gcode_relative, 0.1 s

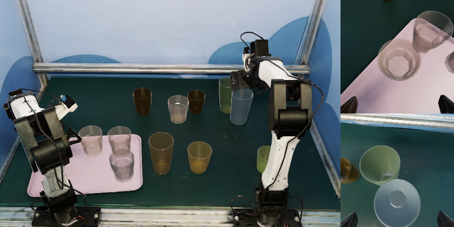R 455 -285 196, 66 7 -75, 12 -99 2, 97. L 241 331 144, 49 -48 -73, -70 -71 0, 97. Camera -622 -20 963, 76 1 -65, 2 -100 0

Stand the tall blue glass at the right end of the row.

T1 G91 G1 X-0.2 Y0.4 Z-3.4 A0.1 B0.4 C0.0 S97.5
T2 G91 G1 X0.0 Y0.0 Z0.0 A0.0 B0.0 C0.0 S97.6
